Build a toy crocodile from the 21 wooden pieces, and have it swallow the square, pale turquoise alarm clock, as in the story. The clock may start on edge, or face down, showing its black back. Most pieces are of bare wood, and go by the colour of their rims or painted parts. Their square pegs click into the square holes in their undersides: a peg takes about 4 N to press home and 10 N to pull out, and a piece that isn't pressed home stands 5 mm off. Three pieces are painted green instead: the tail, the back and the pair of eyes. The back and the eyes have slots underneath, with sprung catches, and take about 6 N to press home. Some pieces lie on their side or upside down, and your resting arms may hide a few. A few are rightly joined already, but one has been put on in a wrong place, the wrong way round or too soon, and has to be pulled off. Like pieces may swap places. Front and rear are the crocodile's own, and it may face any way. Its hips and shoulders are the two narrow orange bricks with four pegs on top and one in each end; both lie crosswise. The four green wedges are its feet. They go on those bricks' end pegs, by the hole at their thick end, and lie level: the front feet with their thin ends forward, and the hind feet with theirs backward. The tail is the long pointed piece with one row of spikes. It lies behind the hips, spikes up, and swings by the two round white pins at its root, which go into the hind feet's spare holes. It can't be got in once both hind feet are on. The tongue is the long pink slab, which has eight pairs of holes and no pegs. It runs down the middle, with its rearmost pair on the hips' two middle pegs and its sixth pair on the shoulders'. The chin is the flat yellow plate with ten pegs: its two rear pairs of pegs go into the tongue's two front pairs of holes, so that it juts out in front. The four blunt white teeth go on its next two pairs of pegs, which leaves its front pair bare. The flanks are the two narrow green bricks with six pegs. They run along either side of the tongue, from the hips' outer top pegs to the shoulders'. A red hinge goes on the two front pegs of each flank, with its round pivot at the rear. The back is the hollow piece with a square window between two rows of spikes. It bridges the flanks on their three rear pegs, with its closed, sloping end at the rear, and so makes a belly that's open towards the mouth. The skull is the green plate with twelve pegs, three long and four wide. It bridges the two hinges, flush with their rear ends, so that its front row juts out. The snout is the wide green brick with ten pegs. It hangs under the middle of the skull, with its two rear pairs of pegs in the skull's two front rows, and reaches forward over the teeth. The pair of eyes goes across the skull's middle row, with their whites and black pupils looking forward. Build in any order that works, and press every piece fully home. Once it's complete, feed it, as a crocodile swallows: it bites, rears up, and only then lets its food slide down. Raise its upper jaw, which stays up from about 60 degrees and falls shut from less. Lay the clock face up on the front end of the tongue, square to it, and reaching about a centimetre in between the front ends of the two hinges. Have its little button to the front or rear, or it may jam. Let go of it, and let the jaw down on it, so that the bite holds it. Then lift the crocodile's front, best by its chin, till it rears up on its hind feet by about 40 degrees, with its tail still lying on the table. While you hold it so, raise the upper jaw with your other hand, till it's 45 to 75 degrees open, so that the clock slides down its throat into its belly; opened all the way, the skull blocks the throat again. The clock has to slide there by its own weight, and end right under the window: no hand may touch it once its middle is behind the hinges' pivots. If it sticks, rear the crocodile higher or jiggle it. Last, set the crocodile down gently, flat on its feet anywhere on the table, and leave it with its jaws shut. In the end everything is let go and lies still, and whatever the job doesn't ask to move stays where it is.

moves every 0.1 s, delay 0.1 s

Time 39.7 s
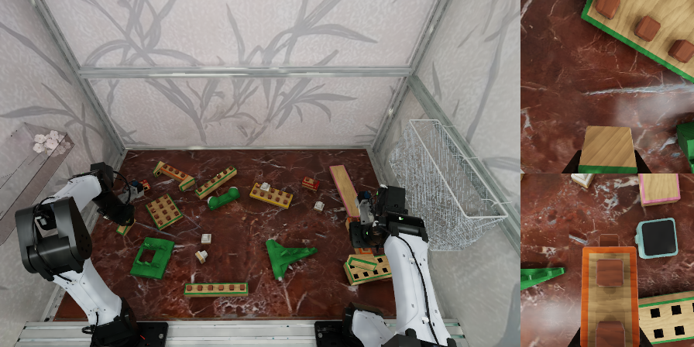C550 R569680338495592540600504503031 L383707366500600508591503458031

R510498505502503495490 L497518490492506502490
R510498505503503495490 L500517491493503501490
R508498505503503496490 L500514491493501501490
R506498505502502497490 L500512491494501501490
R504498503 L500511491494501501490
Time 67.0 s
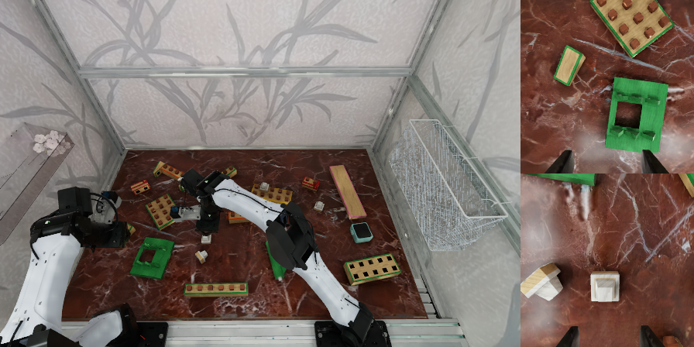C550 R453701356475597500498500600043 L397680340500591541600500500049

R494526497
R494528497
R494525497
R494522498
R495520498
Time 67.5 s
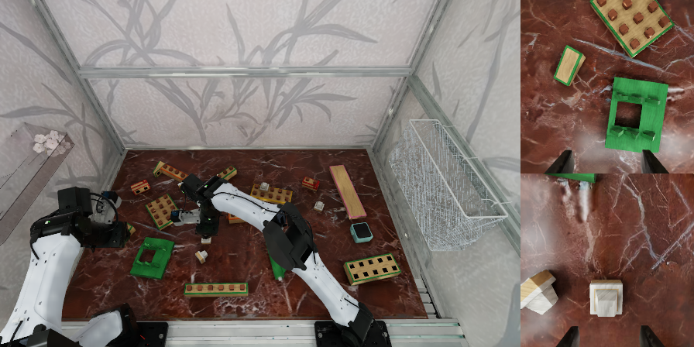C550 R452706356474597500498500600043 L397680340500591541600500500049

R496520498
R497521497
R497519498
R498518498
R498518498
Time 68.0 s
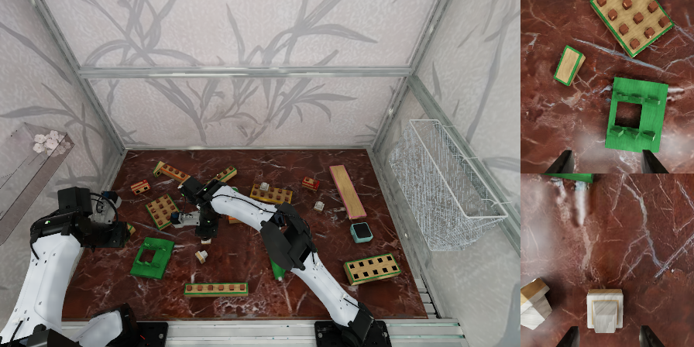C550 R451710356474597500498499600043 L397680340500591541600500500049

R498516497
R499515497
R499514496
R500513496
R500513496
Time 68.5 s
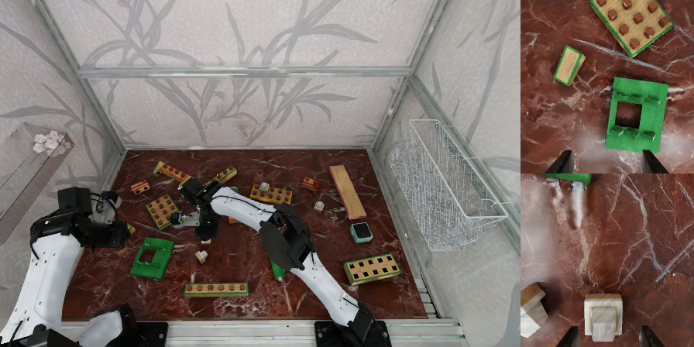C550 R451711356473596501498499600043 L397680340500591541600500500049

R501513496
R501510497498501499474
R500506499499501500474
R499501500499500500486
hold
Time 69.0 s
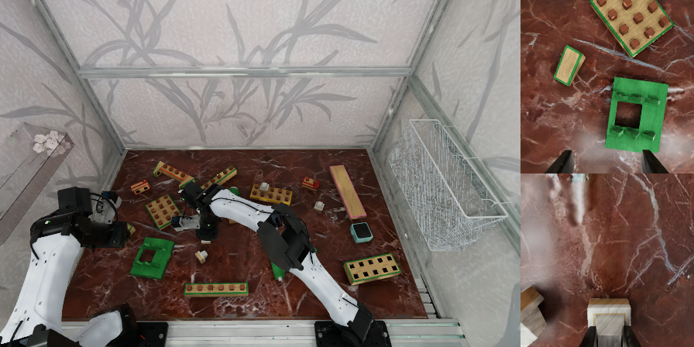C550 R451714355475597499499500600019 L397680340500591541600500500049

hold
hold
hold
hold
hold
R501496499
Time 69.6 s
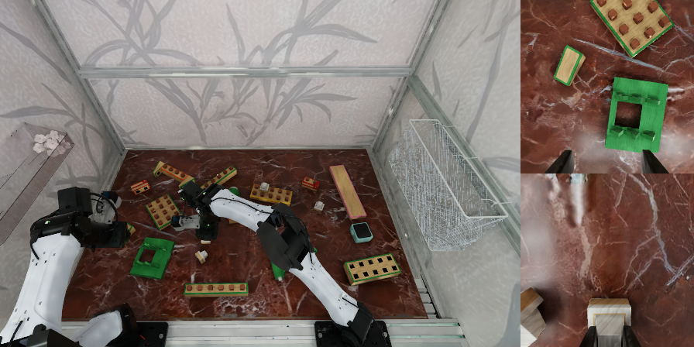C550 R451714355475597499499501600018 L397680340500591541600500500049

R502494498
R504486497499500499500
R505477497
R516460507499511498500
R527448517499522497500
R541442528500537496500
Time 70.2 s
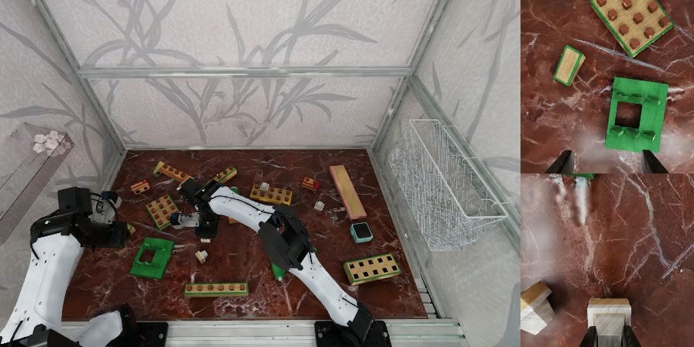C550 R452710355476597498502502600018 L397680340500591541600500500049

R553437541502549496500
R563445549503558497500
R566453553505563498500
R568465551505565499500
R570476548504566498500
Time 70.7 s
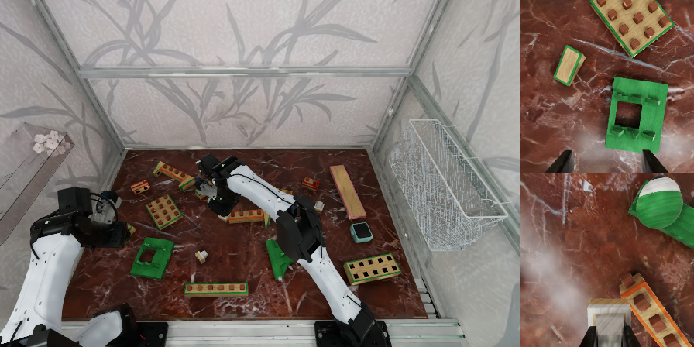C550 R470697371483598509559502581018 L397680340500591541600500500049

R570482547505566499500
R570482549507566499500
R569486551508563501500
R568490552510560501500
R555504545510549501500
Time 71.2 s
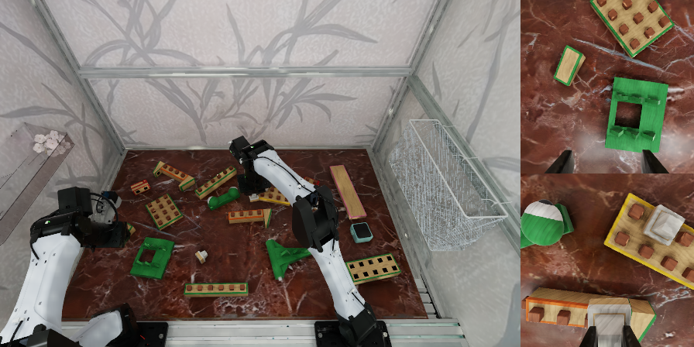C550 R496695390497598519599500515018 L397680340500591541600500500049

R542520536509540501500
R524526520505525499500
R513525508503514498500
R506514505503507498500
R505505505504504498500
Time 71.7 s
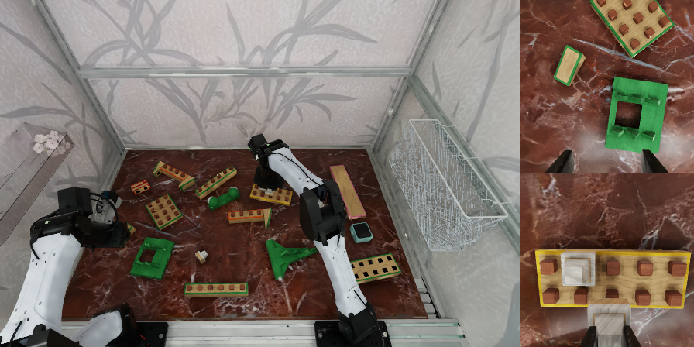C550 R509703398504598521597501476018 L397680340500591541600500500049

R504498506505503498500
R505497505504502497500
R506497503503502497500
R506496503503502497500
R506496503503502497500
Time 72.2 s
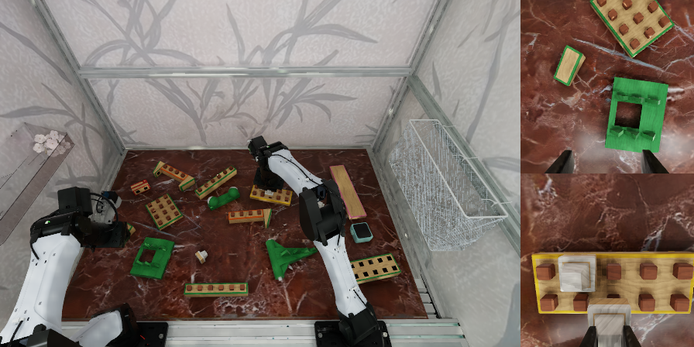C550 R508705399503597522597502474018 L397680340500591541600500500049

R506497503503502497500
R504496502502501498500
R502496501
R501495501
R500495501
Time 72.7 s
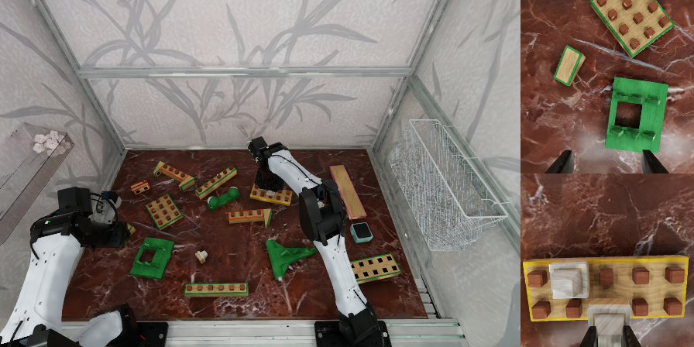C550 R510705400507597524596500473018 L397680340500591541600500500049

R500495500
R500495500
R499495500
R500495500
R499495500
R499495500
R499496500
R500496500
R500497500
hold
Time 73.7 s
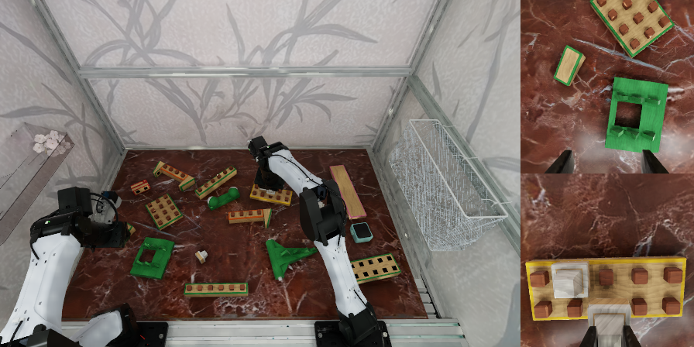C550 R510704400507597525596500473018 L397680340500591541600500500049

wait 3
R499504498
R498507497500499500500
R497508497
R495507498501498501500
R493505500502497501500
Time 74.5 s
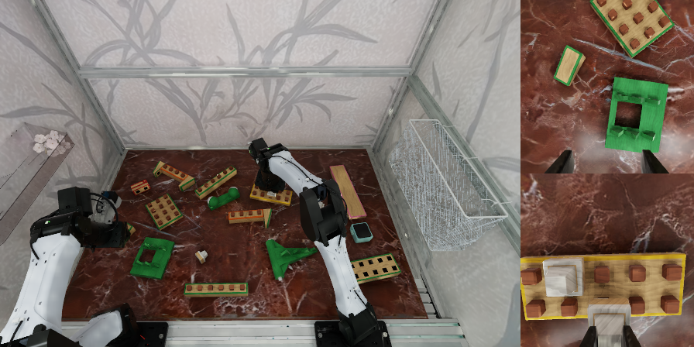C550 R511706399507597523596499473018 L397680340500591541600500500049

R493504500502497501500
R494502502502497502500
R495500502502498501500
R496499502
R496499502
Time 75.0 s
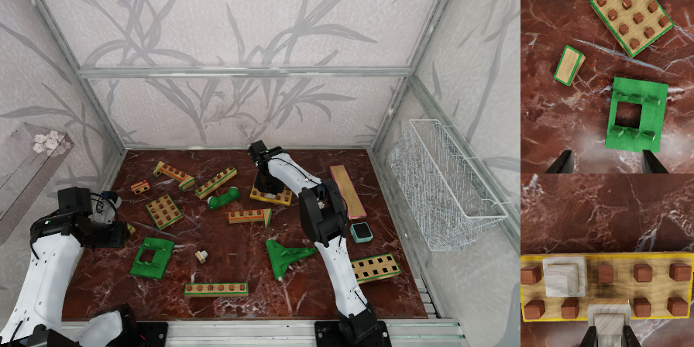C550 R510707398507597524597500474018 L397680340500591541600500500049

R496499501
R497499501
R497499500
hold
hold
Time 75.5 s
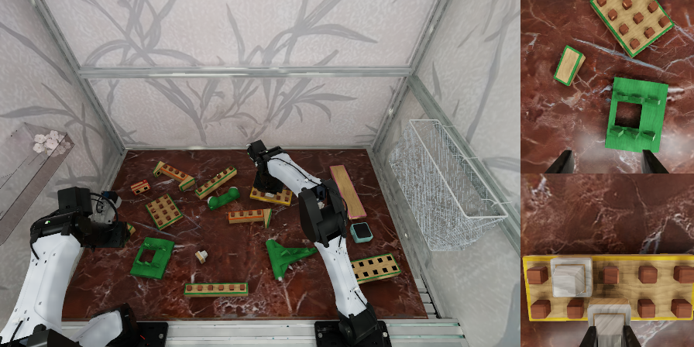C550 R509707399506596526597501475018 L397680340500591541600500500049

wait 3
R502501501
R504501501500501501500
R504501501
R503501501
R501499502
R502500502
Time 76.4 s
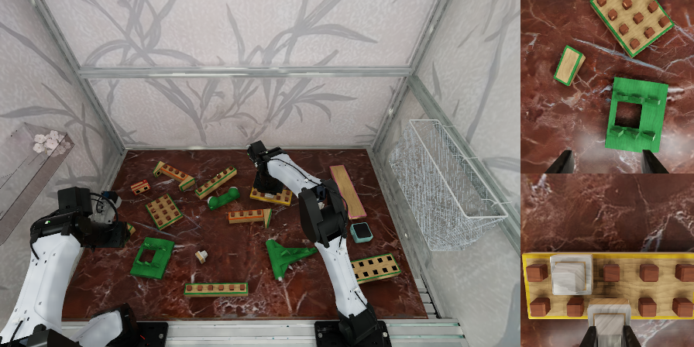C550 R509707398506597525597501476018 L397680340500591541600500500049

R502500501
R502500501
R502500501
R502500501
hold
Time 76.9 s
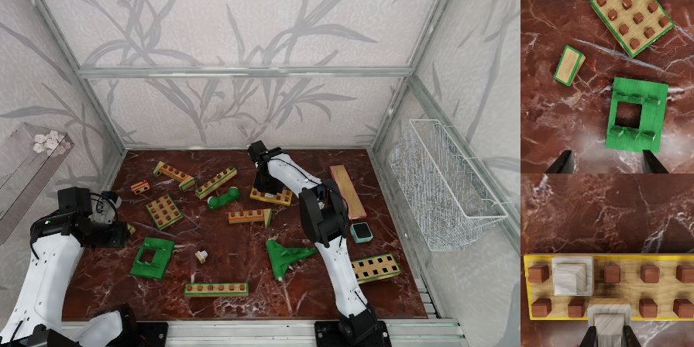C550 R509707399505596526597502475018 L397680340500591541600500500049

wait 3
R500501500
R500503500
R501504500
R501505500
R501506500
R501507500
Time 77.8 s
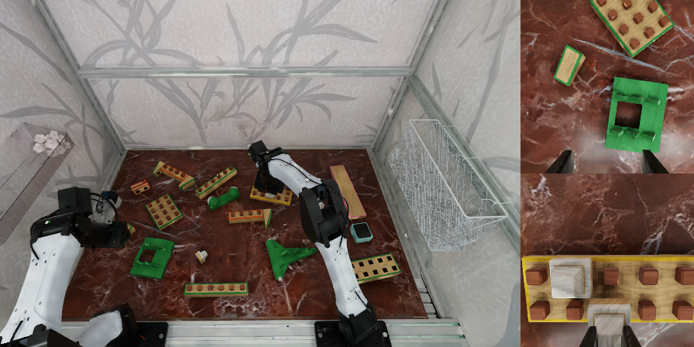C550 R509708399505596526597502475018 L397680340500591541600500500049

R501507500
R501507500
R502507500
R502507499
R502507499
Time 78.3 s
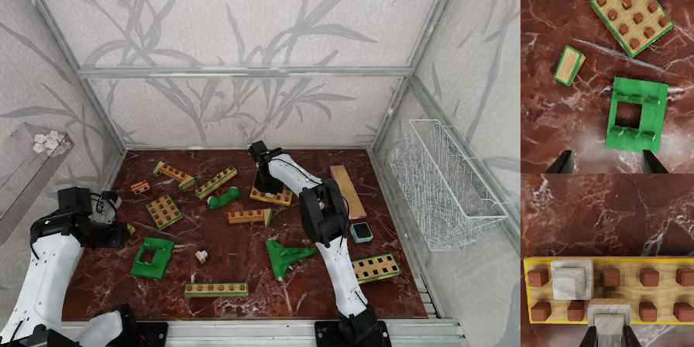C550 R509708399505596527597502475018 L397680340500591541600500500049

R502507499
R502507499
R502507499
R501506499
R501506499
R501506499
R501506499
R501506499
R501506499
R501506499
R501505499
R501505499
R501505499
R501505499
R501505499
R501505499
R501505499
R501505499
R501504499
R501504499
R501504499
R501504499
R500501499
R500499500500500499500
R500498499
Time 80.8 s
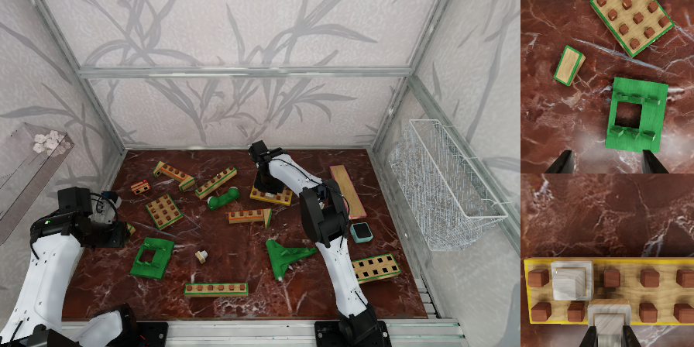C550 R509708399504596527597503475018 L397680340500591541600500500049

R500497498501500498500
R500497498
R500497498
R500497498
R500497498
R500497499
R501497499
R500498499
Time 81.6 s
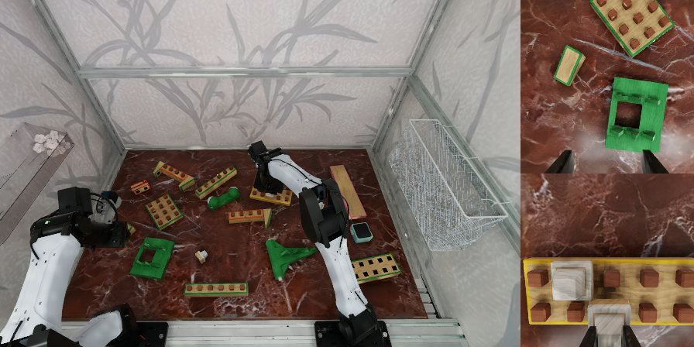C550 R509708399506596528597502475018 L397680340500591541600500500049

R499497499
R499496500
R498492502
R498492502
R498492502
R498492502
R499493502
R499494502503500501500
R499496501504500501500
R500497500504500501500
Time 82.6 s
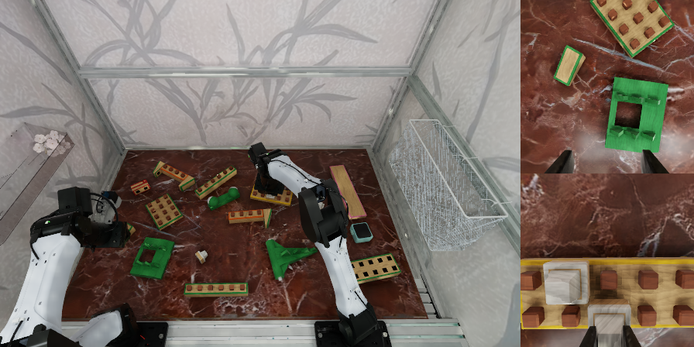C550 R510709399507596527597500475018 L397680340500591541600500500049

R500497500503500501500
R500497501
R500497500
R500497500
R500497500
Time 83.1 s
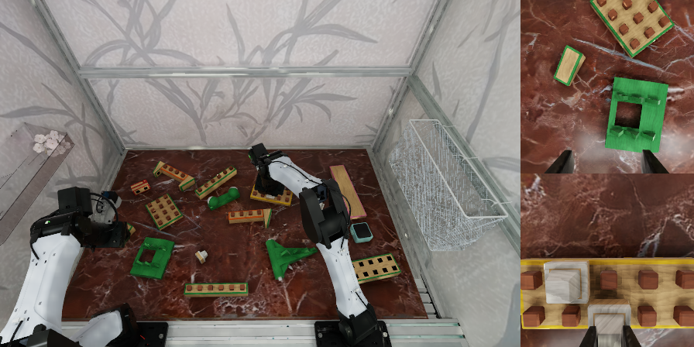C550 R510709399506596528597501475018 L397680340500591541600500500049

R500497500
R500497500
R500498500
R500498501
R500498501
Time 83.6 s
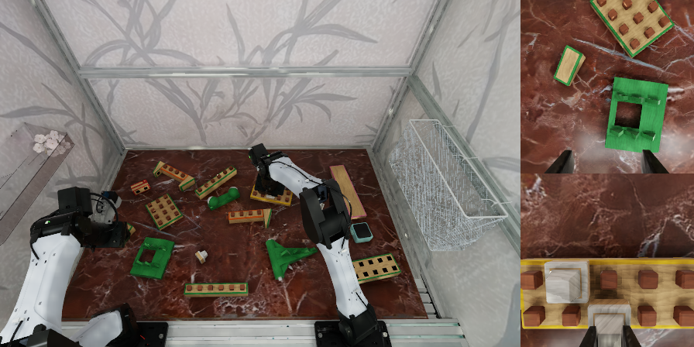C550 R510709398506595529597501475018 L397680340500591541600500500049

R500498501
R500498501
R500498501
R501506496498500499500
R503514491495500499500
R506530481490499497500
R508546471484499495500
R508544472484499495500
R508539473485499496500
R508539473485499496500
R507539473485499496500
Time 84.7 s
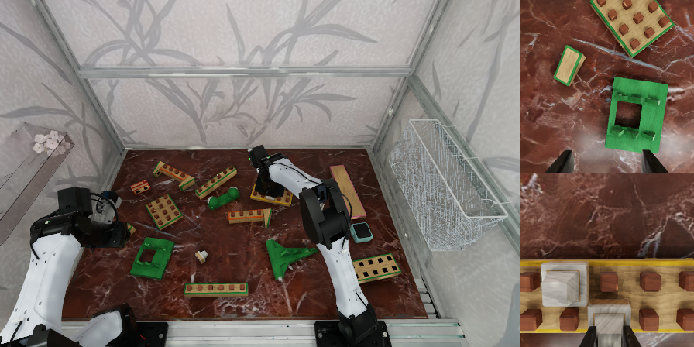C550 R510710398506595529597501475018 L397680340500591541600500500049

R504518485491500498500
R501497497497500500500
R500492500499500500500
R499487503500500501500
R497489505
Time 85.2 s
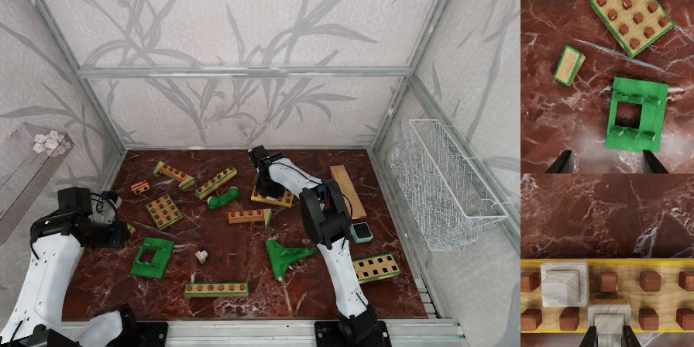C550 R511710397507596528597500475018 L397680340500591541600500500049

R496490507502500502500
R496493506
R496494506
R496494506502500502500
R496494506503500502500
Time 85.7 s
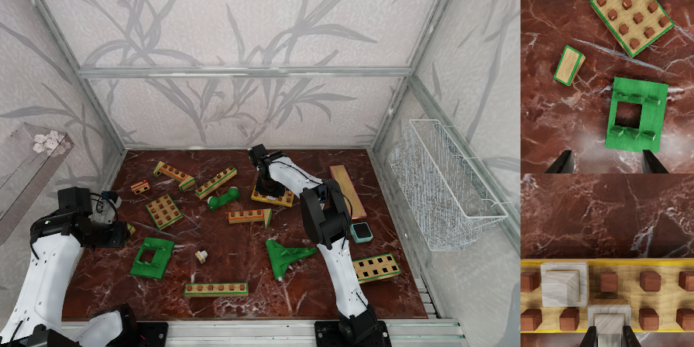C550 R511709397508596527597499475018 L397680340500591541600500500049

R496496506502500502500
R497498504
R497498504
R498500502
R499502500
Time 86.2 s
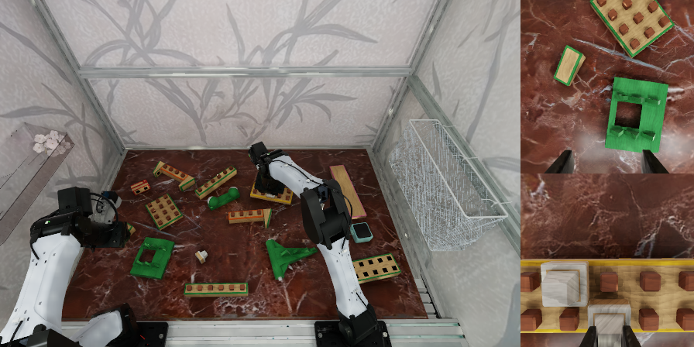C550 R510707398507595529597501475018 L397680340500591541600500500049

R499502500
R499502500
R499502500
R499502499
R499502499
R500502499
R500502499
R500502499
R500502499
R501505500
R500508500
R500510500
R500513499
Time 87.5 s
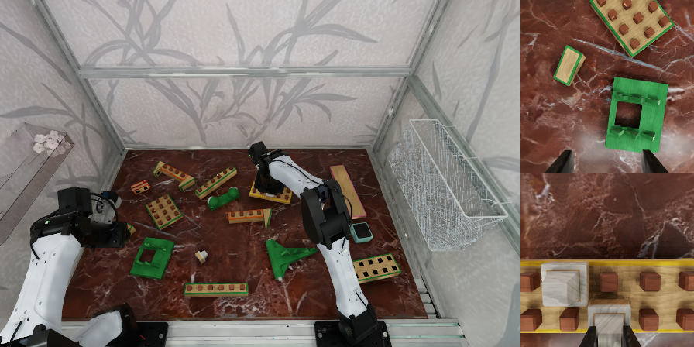C550 R509707399505595530597502476018 L397680340500591541600500500049

R501513498499500499522
R502513497498500499522
R503512496498500499513
R503512495497500498500
R503512494497500498500
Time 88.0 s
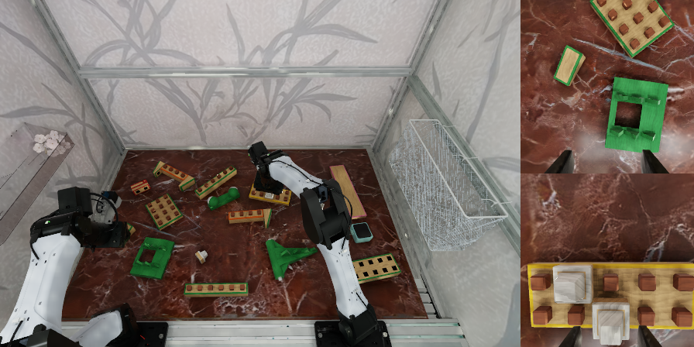C550 R509707400504595532597504476040 L397680340500591541600500500049

R503511494497500498500
R504511494497500498500
R503508496
R502506498
R501504499
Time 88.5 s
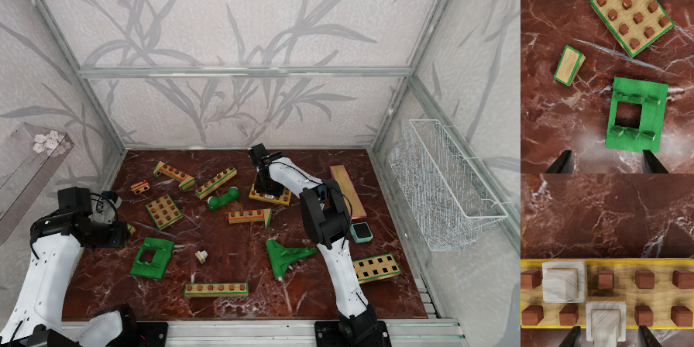C550 R509709399505595530597503476040 L397680340500591541600500500049

R501502499
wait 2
R501498498
R502496496
R501488494499500499500
R501480493
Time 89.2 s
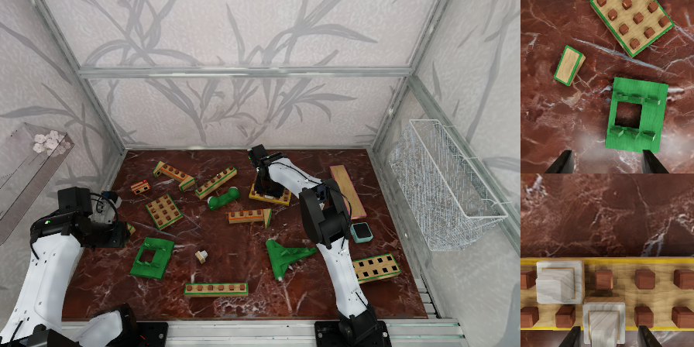C550 R510710398506596529597502475040 L397680340500591541600500500049

R500467488499493500500
R498454484499487501500
R500453469497470500500
R503455455496456500500
R505465445495445499488
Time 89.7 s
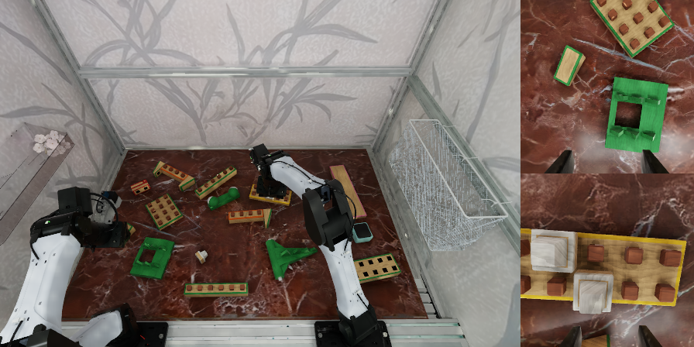C550 R511706391505597523599497489040 L397680340500591541600500500049

R504473446494439500488
R503479450495436501493
R503482452496435503500
R503482451498434505500
R503479453499434507500
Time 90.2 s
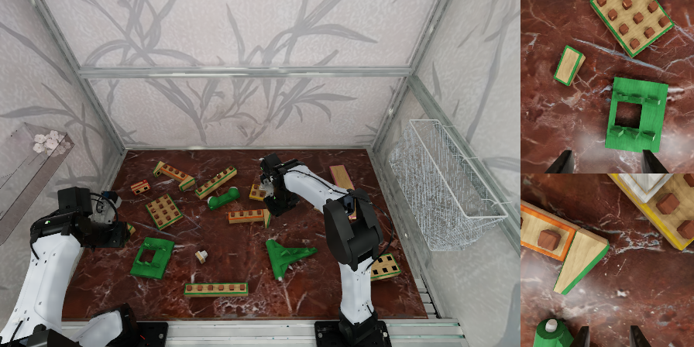C550 R515701369496599510582498557029 L397680340500591541600500500049

R504479452501434510500
R505480450502434511500
R507482447503437512500
R506482447504440513500
R504487454504450512500
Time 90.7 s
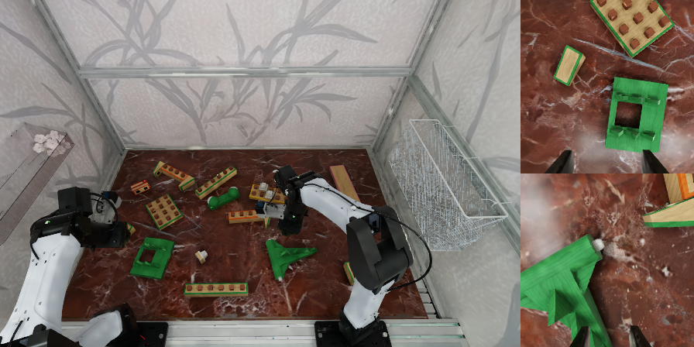C550 R520698350484599500521504598029 L397680340500591541600500500049

R503492460504459511500
R499498474502473508500
R496501486501484507500
R493498495502491506500
R493496497501495506500
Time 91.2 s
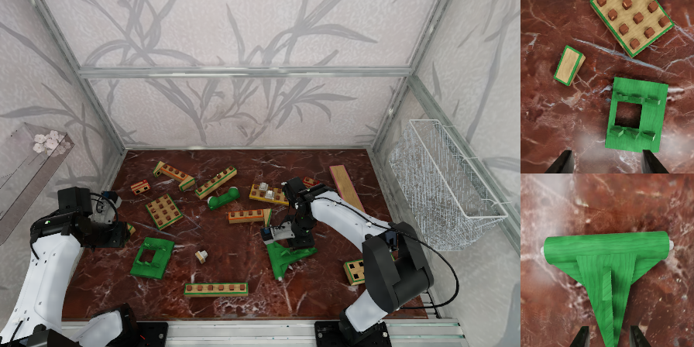C550 R522699339480598494482502598029 L397680340500591541600500500049

R494494497501497505500
R494493496500498505500
R494493496500498505500
R495493495500498505500
R496494496500498504500
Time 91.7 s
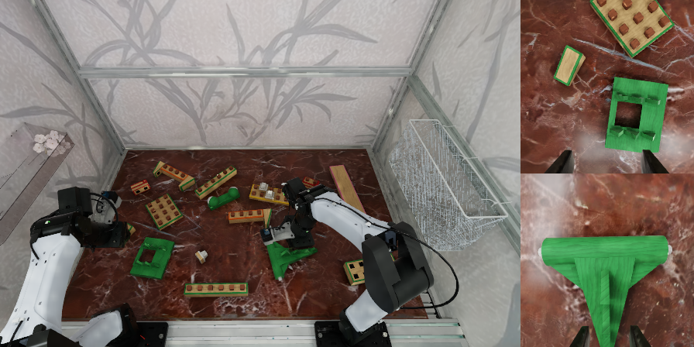C550 R522699339478597494479501598029 L397680340500591541600500500049

R497494497500499503500
R498496498
R499498499
hold
hold
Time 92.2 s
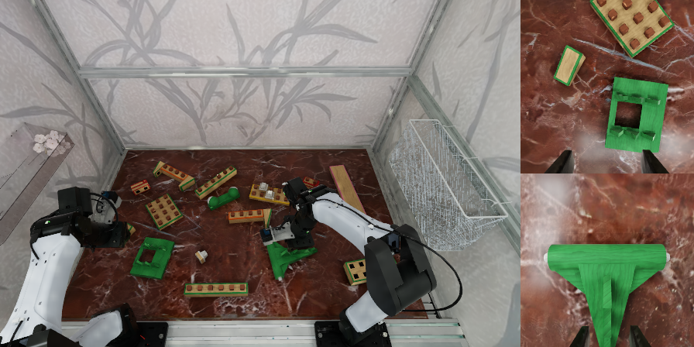C550 R520698338475597494478500598029 L397680340500591541600500500049

hold
hold
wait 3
R499505501
R498511500
R496519500
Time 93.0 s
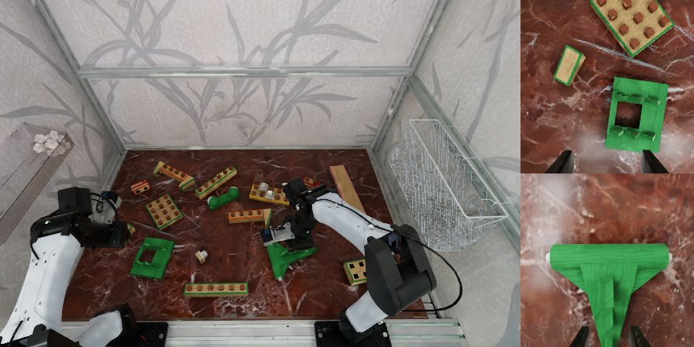C550 R521698338475597494478501598029 L397680340500591541600500500049

R496524500
R494525501
R495521502
R496520502
R497518502
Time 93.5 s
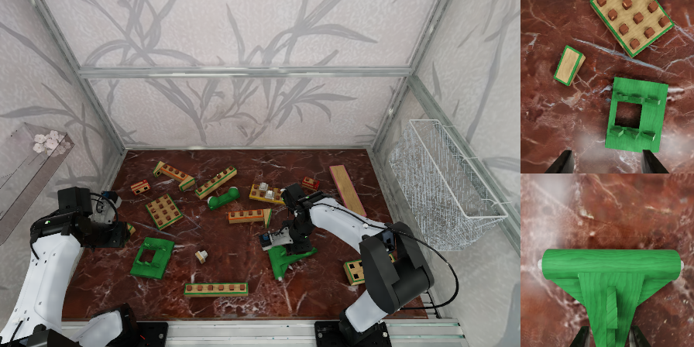C550 R520703337475597494477500597029 L397680340500591541600500500049

R497518502
R497518501
R498516500
R498515500498502499500
R498515500498502498500
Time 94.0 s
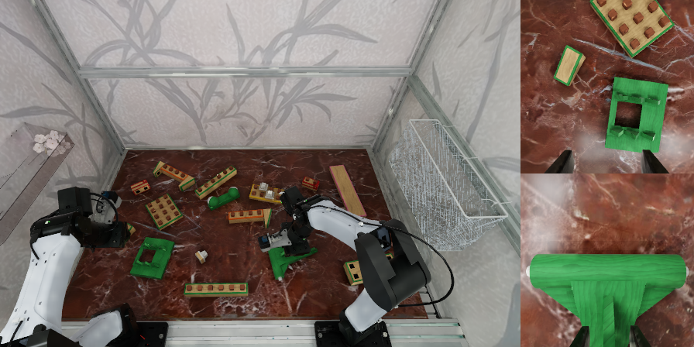C550 R519707337474597495477499597029 L397680340500591541600500500049

R499514500498502498500
R499513499
R501511499
R501510498
R501510498
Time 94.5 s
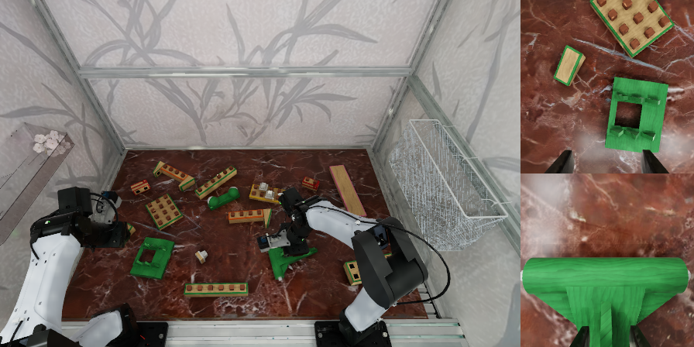C550 R518708338474597495478499597029 L397680340500591541600500500049

R501510498
R501509498498501498471
R501507499499501499471
R501504500500501499489
R501503500500501499494
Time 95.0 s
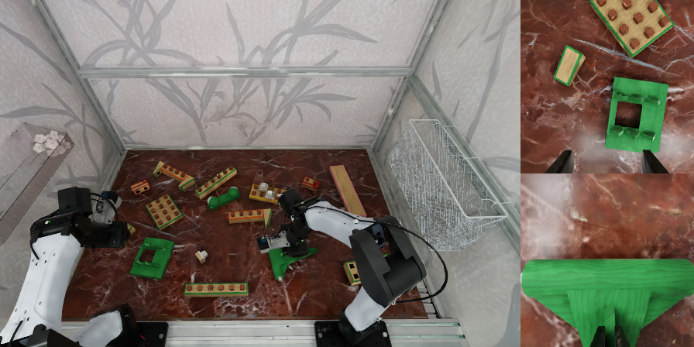C550 R518710337475597494478501598007 L397680340500591541600500500049

R501503500500501499493
R501503500500501499493
R501503500
R501503500
R502503499
R502503499
R502503499
R502503499
R502503499
R502503499
R502503500
R502500498
R503498497498500498493
R504489496498500498493
R505481496498501497493
R495466502498516493493
R484451510498531489493
R468449520501547490493
R463456525502558491493
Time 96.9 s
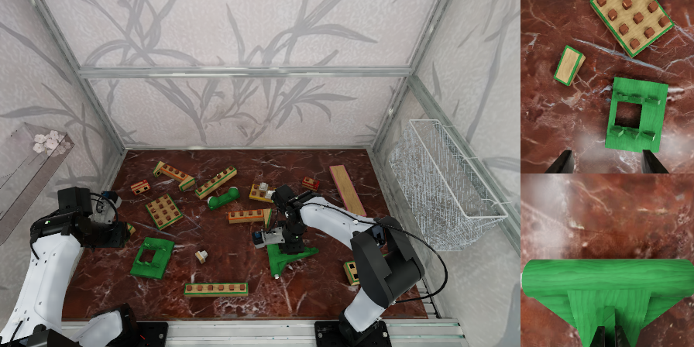C550 R514702339481598496493503600007 L397680340500591541600500500049

R466474522501565492493
R468484522501568494493
R466487525505570498493
R462485528509571501493
R457489531511570506493
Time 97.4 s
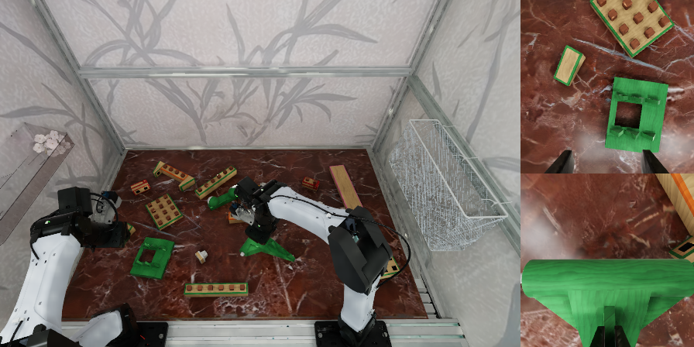C550 R497697346492599508561499579007 L397680340500591541600500500049

R454493534513570510493
R464507529512560510493
R471516526512549511493
R485514519509532508493
R494509515507519505493
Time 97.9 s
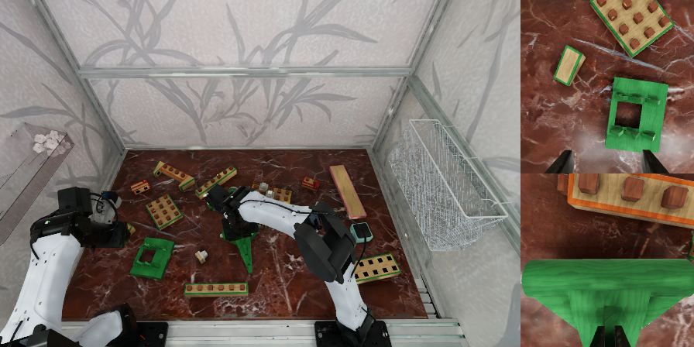C550 R483704352498598519598498521007 L397680340500591541600500500049

R498501513506510503493
R498497512506506502493
R498493511506503501493
R499492511506502501493
R499491510505501501493
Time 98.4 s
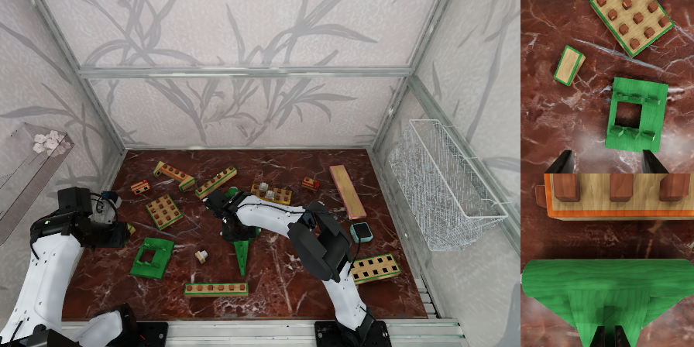C550 R482708353498598521600500508007 L397680340500591541600500500049

R499491509505500500493
R499490509505500500493
R499490509505500500493
R498490509504500501493
R498491508504500501493
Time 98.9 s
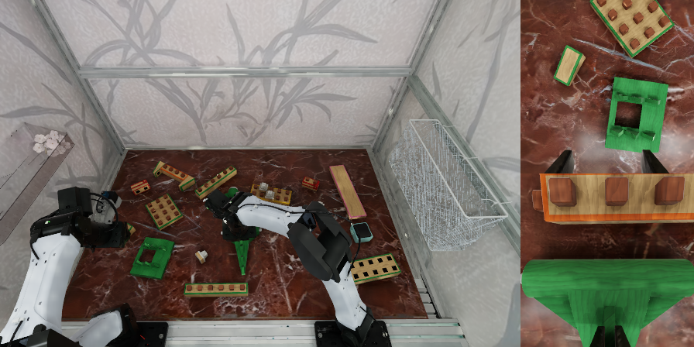C550 R483709354499597523600499507007 L397680340500591541600500500049

R497491506503499501493
R497492505
R497493504
R499495502
R499497500
